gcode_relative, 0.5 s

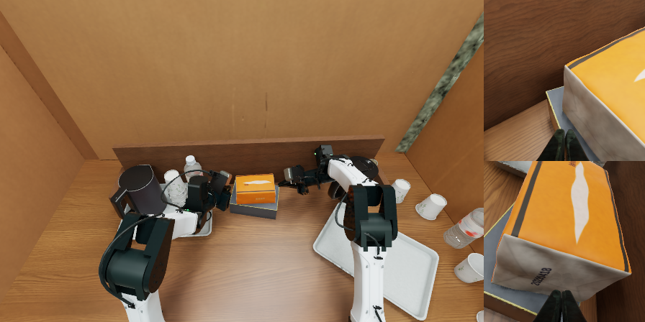R 491 -115 121, 13 87 -47, 92 8 39, 0. L 483 85 116, 74 -51 -43, -56 -83 1, 0. Camera -43 31 820, 69 0 -73, -2 -100 -2

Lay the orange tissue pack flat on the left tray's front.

T1 G91 G1 X2.0 Y22.4 Z1.9 A0.6 B-0.6 C2.3 S0.0
T2 G91 G1 X-9.0 Y-22.2 Z2.2 A-0.4 B0.1 C-0.5 S0.0
